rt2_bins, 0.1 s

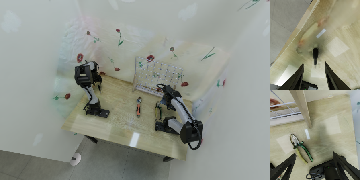R 156 -286 111, 29 -16 -94, -37 -93 5, 91. L 265 417 58, -5 1 -100, 61 -79 -4, 50. Camera -369 -120 989, 57 13 -81, 23 -97 0

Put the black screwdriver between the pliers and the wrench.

0 128 120 134 128 129 116 0 128 128 128 128 128 128 116
